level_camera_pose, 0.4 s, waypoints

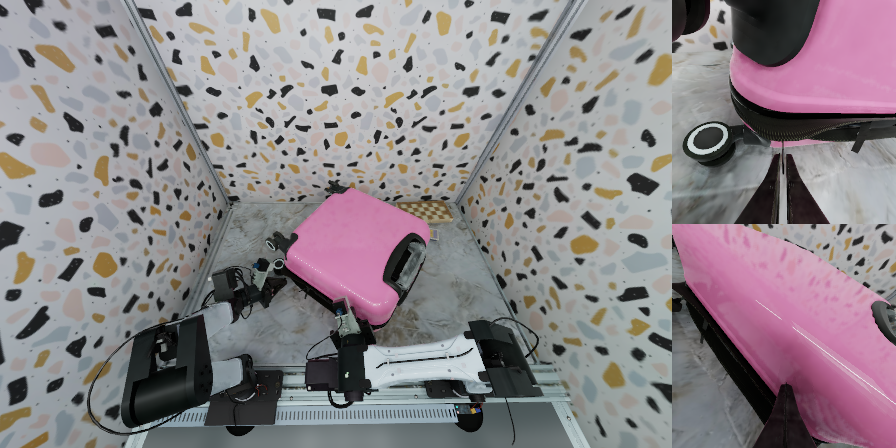R 54 634 212, 4 42 91, 93 -34 11, 0. L -175 715 338, 73 38 56, 67 -26 -70, 6. Camera 802, 1 77 64, 100 -1 0
R514659303504542591593466511000 L456679335573538556567474430006

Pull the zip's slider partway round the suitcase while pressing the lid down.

R525658304509540591592463507001 L459686323549559564587468463000
